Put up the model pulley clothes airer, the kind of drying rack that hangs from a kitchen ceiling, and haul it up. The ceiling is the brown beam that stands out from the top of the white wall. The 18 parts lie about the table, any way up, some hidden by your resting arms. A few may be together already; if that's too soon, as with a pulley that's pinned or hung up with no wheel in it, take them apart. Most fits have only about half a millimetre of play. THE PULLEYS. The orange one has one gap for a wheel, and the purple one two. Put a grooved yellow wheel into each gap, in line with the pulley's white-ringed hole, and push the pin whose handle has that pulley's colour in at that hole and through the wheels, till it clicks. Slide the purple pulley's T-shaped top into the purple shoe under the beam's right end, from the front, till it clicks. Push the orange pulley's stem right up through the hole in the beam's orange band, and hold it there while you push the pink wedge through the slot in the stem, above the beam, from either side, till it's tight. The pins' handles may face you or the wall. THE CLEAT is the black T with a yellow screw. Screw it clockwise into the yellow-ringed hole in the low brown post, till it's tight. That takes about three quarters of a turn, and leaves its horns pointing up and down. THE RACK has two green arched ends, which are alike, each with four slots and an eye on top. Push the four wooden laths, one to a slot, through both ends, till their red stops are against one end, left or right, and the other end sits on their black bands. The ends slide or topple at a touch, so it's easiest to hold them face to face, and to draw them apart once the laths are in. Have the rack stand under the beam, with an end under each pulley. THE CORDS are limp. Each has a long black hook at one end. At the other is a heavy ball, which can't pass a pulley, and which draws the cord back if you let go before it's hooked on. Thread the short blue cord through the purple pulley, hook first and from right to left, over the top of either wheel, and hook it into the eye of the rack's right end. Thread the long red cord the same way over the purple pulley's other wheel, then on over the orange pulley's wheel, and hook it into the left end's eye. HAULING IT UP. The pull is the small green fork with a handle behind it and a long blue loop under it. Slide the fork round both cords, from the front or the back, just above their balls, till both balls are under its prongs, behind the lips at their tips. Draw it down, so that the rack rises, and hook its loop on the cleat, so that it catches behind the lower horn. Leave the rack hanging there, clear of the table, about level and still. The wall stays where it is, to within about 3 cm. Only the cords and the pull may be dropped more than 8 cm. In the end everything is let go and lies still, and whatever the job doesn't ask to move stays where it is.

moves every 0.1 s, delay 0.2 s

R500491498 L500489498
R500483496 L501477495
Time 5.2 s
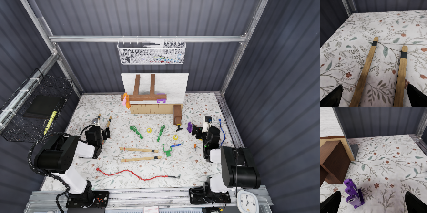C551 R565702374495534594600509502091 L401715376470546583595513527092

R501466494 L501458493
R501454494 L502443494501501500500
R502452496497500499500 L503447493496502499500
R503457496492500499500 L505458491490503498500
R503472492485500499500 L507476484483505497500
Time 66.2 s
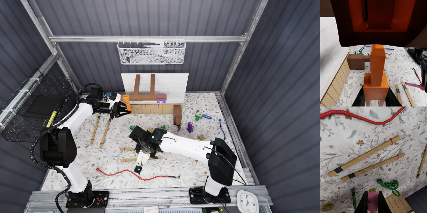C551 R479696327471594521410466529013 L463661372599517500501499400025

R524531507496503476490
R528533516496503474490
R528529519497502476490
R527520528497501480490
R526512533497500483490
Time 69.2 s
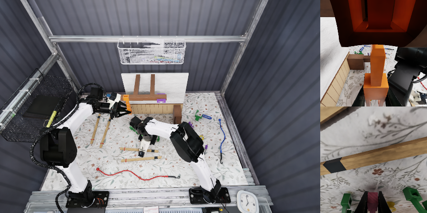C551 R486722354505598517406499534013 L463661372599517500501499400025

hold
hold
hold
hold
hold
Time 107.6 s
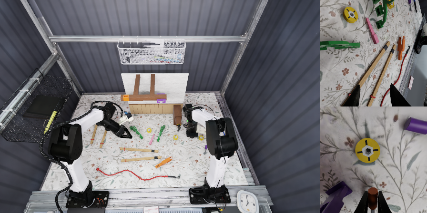C551 R553721362515599499484501401013 L458703354569570482550436442040

R502508498498501497490
R502507498498501497490
R502506498498500497490
R502506497498500497490
R502506497497501497490
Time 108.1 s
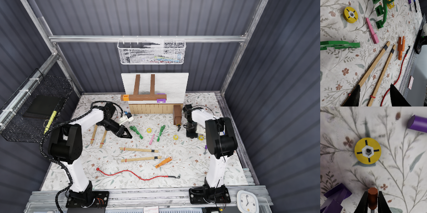C551 R553722363514599499484502401013 L458703354569570482550436442040

R502505497497501497490
R501504497498500497490
hold
hold
hold
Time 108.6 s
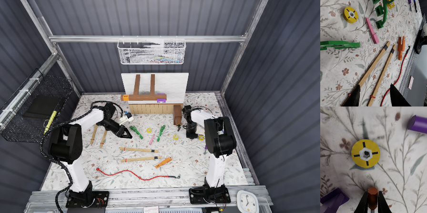C551 R553724362516599497484500401013 L458703354569570482550436442040

hold
hold
hold
hold
R500500501
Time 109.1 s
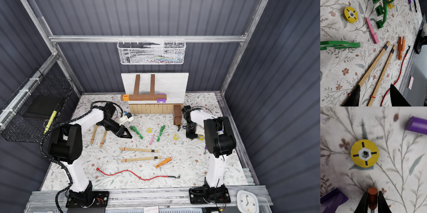C551 R553724362518598497484500401013 L458703354569570482550436442040

R500501501
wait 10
R500501501500500501517
R500501501500500501517
R499501500500500501514
hold
hold
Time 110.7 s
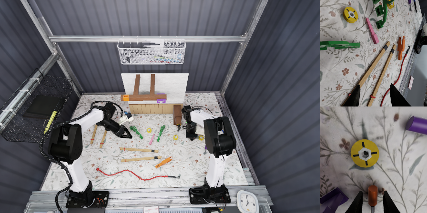C551 R553724362518598497484500401028 L458703354569570482550436442040

hold
R499500499 L503490495503500501490
L507480491505500501490
R498495499 L515483478513499501495
R498491499 L522489467520499500500
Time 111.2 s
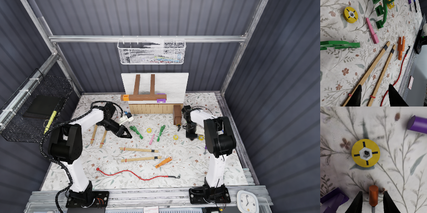C551 R553724362517598498484500401028 L458702353569570482550436442031

R497484499 L527499461525498500500
R496476500 L529503470529497499500
R495465501 L532506477533495499500
R493458500 L534505479536493498500
R495449495501492500500 L538505482538492498500
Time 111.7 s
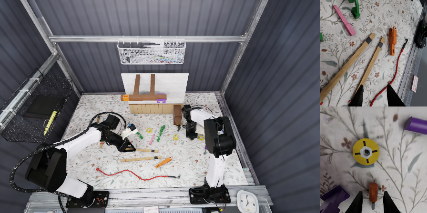C551 R553722363517598496484499401028 L467703333568572492547448428031

R498442489501483499500 L541504487539491497500
R505447484502474498500 L542502493539488495500
R509455483502467497500 L542499496538486492500
R514466482502464495500 L538494505533484488500
R517476480501462494500 L535491513528483485500
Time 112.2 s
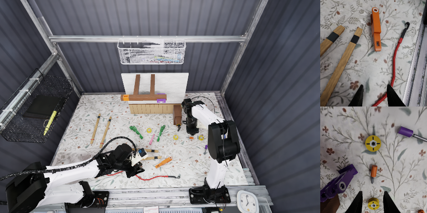C551 R551706362516599502499502400028 L480714311565575513541480411031

R518480481501463493500 L529490525521484484500
R516480486503464494500 L526490529516486484500
R512483494504475495500 L524487529511489485500
R508488500504484497500 L523487524509492486500
R505492503503492497500 L518482519507494487500
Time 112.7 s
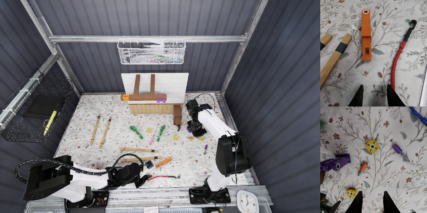C551 R555698354516598510544502410028 L489724309565568534546500411031

R505494503503496498500 L516478516507494487500
R505494503504498498500 L512479514506495489500
R505494502504499498500 L510480514505495490500
R504494502504500499500 L508482513505495492500
R503494502503500499500 L508482513505495492500
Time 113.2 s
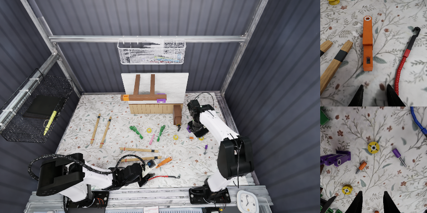C551 R556698354517598511550501414028 L492723311568565535547499412031

R502497502 L507484511504495493500
L507486508503496494500
L505489506502498495500
L504492503502499497500
L502495501
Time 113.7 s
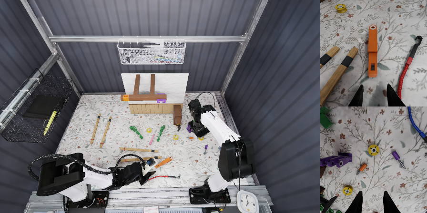C551 R557697354518597513550503414028 L493721313569560540550500414031

L501498500
L501499499
L501499498
hold
L503502501
L505505505500502499500
L508508506
L508512505
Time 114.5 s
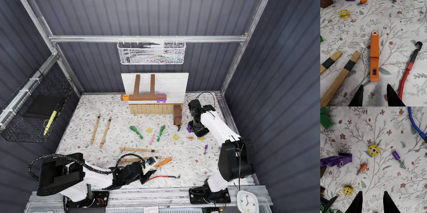C551 R557697354518597514550503414028 L494719315570558542551500414031

L508511503499503501500
L508509502500503501500
L507509502
L506511502500503502500
L503510500500503502500
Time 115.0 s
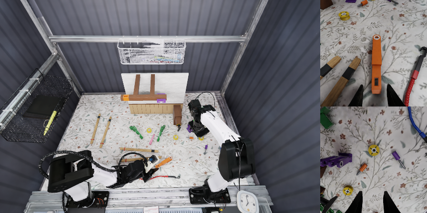C551 R557697354518597514550503414028 L498721317571557542552499414031

L503509501
L503509500
L502509500
L500509499499502502500
L499508498
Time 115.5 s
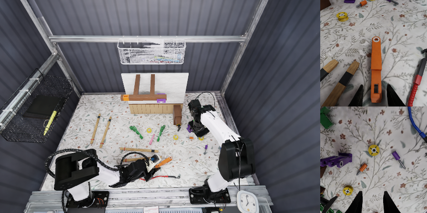C551 R557697354518597514550503414028 L499722318571556542551499414031

L498508498499502502500
L498508498499502503500
L498508498499502503500
L498508498500502503500
L498507498
L499504499
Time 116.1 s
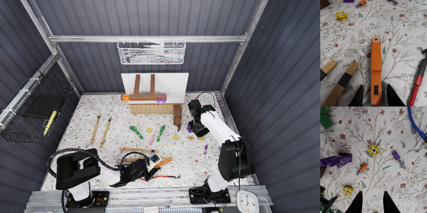C551 R557697354518597514550503414028 L499723318571557541550499414031

hold
hold
hold
L499500500500499500495
L499500500500499500495
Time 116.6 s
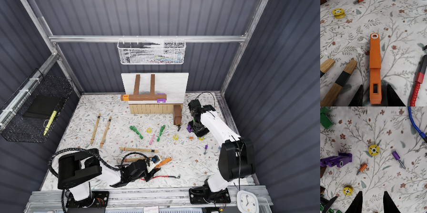C551 R557697354518597514550503414028 L499724318571558540549500413031

L499500500499499500495
L500500499499500500495
L500500499499500500495
L500500499499500500495
L500500500500500500495
